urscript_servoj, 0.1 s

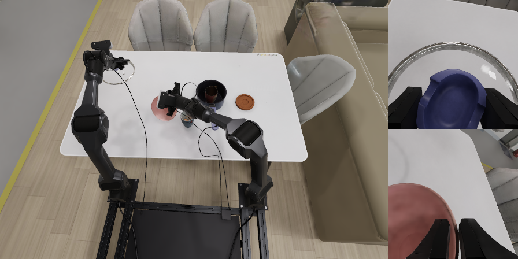R joints 46 112 -82 -8 -1 -40, 401 122 187, 62 65 -44, 72 -24 65, 7. L joints 9 108 -108 1 55 -3, 507 359 265, 64 10 -76, 16 -99 0, 52. Camera -193 -46 955, 48 3 -88, 4 -100 -1
servoj([0.8052, 1.9565, -1.4254, -0.1313, -0.0119, -0.6978]) # right
rq_move(234) # right
servoj([0.1503, 1.8778, -1.8860, 0.0130, 0.9622, -0.0476]) # left
rq_move(91) # left

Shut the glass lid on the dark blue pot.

servoj([0.8217, 1.9935, -1.5114, -0.0196, 0.0633, -0.5937]) # right
rq_move(254) # right
rq_move(220) # left
